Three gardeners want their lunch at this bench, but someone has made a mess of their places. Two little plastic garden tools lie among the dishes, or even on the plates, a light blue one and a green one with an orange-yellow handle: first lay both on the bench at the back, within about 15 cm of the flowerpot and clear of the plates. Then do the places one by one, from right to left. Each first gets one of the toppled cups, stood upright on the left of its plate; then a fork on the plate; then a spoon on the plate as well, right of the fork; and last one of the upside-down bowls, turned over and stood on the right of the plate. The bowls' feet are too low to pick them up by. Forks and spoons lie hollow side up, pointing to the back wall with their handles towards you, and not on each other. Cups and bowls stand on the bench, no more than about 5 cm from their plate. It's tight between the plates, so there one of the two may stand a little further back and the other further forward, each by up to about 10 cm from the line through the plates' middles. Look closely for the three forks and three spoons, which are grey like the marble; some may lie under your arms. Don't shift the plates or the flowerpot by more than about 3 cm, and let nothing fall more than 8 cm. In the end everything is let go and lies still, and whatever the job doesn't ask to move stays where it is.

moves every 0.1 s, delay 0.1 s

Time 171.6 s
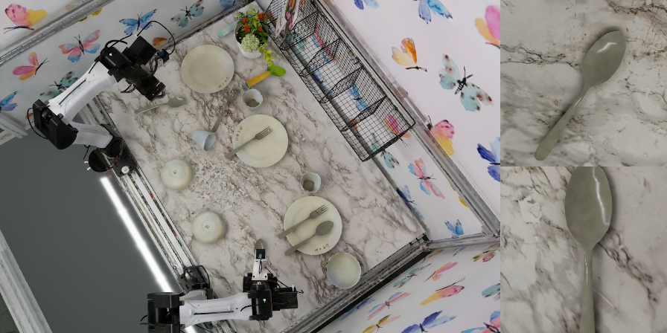C575 R505834251499594533600501499031 L417815405518597516571498429089

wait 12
R501515502
R501530505
R502537506
R506539508
R511540510500501497500
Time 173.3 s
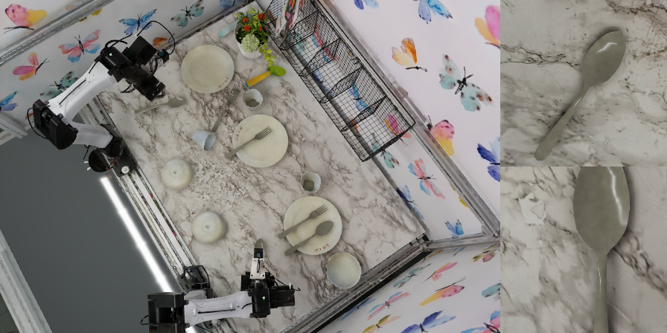C575 R503844252497594533600504498031 L417815405518597516571498429089

R511533508500501496500
R511528508500501496500
R512524508500500495500
R510522507500500497500
R508520506
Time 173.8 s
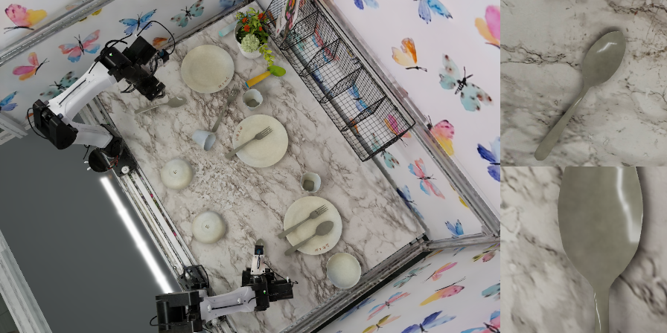C575 R503856254498594533600503498031 L417815405518597516571498429089

R508513504
R506508504
R504504502499499498492
R502503502499499499492
R501503501499499500484
